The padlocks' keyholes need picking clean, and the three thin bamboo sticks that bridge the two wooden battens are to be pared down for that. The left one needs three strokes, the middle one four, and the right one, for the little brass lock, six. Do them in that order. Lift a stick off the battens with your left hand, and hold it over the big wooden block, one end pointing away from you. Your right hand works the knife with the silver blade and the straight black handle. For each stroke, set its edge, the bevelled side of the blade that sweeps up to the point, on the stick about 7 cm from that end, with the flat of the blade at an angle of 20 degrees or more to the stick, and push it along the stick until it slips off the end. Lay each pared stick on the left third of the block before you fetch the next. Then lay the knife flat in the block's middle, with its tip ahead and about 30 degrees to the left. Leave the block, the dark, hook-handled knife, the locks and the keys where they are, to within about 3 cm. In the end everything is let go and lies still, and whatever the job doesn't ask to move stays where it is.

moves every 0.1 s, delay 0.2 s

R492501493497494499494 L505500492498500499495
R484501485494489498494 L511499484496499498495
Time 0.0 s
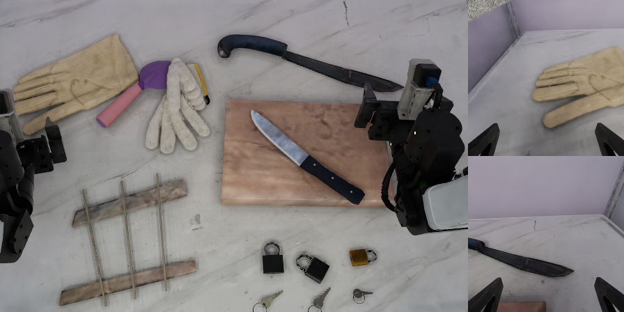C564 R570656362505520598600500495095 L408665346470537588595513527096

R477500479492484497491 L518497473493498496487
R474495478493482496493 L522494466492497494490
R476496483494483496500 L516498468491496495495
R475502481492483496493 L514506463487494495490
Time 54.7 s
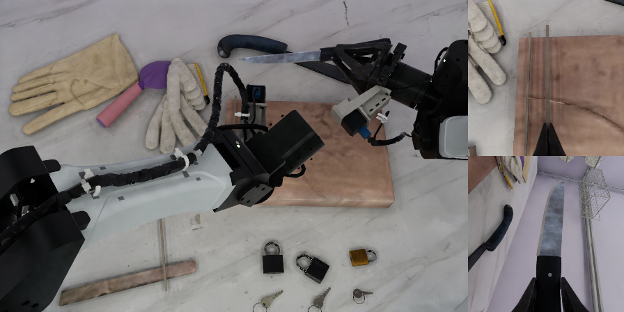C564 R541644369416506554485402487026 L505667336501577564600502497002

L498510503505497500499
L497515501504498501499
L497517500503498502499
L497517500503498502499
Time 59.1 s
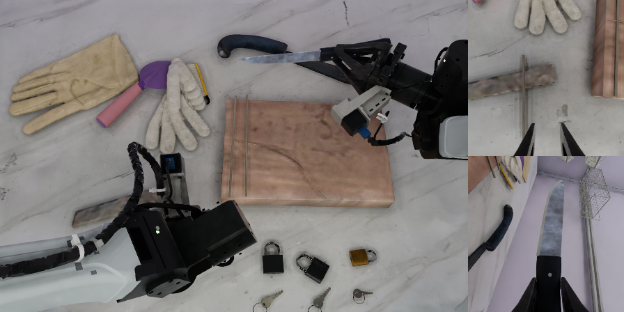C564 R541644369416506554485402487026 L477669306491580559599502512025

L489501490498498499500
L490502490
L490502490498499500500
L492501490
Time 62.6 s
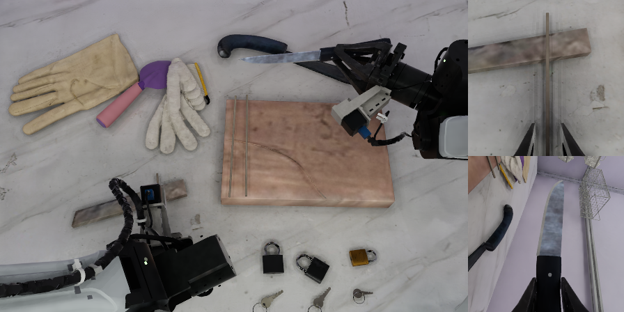C564 R541644369416506554485402487026 L471679299490582556599501515025

L499507500
L499506500
L499503500
L499502500
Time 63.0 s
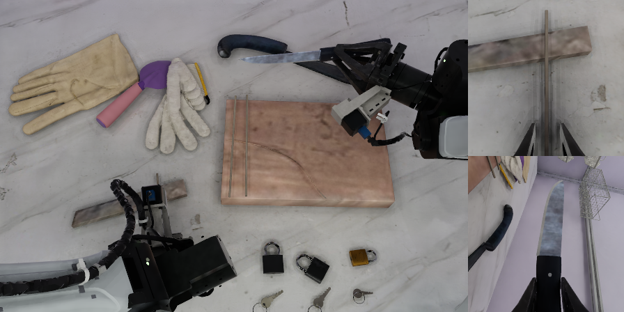C564 R541644369416506554485402487026 L471680299490582556599501516025

L499502500
L499502500
L499502500
L499502499
L499502499
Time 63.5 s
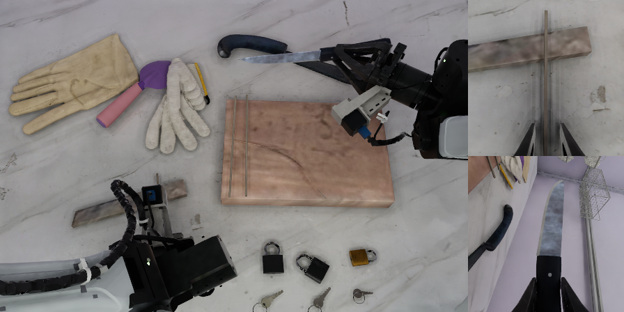C564 R541644369416506554485402487026 L471680300490582557599501516025

L499502498
L499501498498500501476
L499501499498500500476
L499501499498500500492
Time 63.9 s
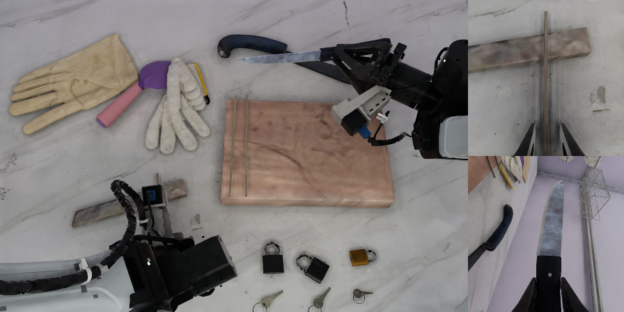C564 R541644369416506554485402487026 L471680300490581557599501516009

L500501498
R498494493 L500487498
R497488486 L500473498
R495484476 L506460502
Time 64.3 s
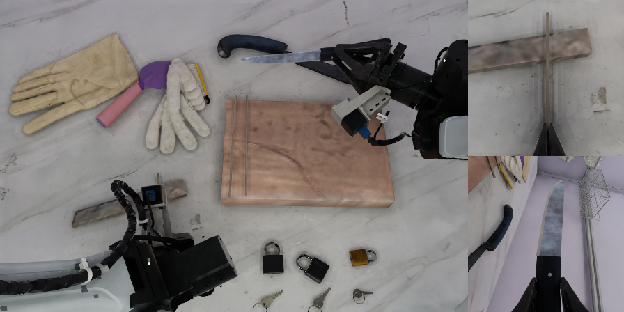C564 R541643369416506554485402487026 L471680300490581557599501516002

R494487470498500499490 L513449508499502499499
R494494469496500499490 L516448512499503499499
R493503468494500499490 L517455516498505500499
R494511467494501499490 L519461519497508501499
